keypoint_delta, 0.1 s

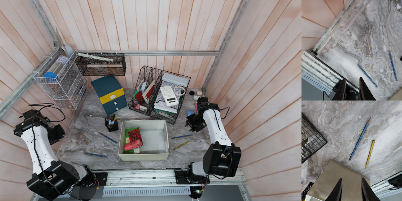R 244 736 378, -22 97 10, 48 19 -86, 31. L -513 684 287, -16 97 20, 76 -1 65, 22. Camera 886, 0 77 63, 100 0 0

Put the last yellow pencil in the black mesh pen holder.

R531549498483504453485488442 L500500500497500497504500503
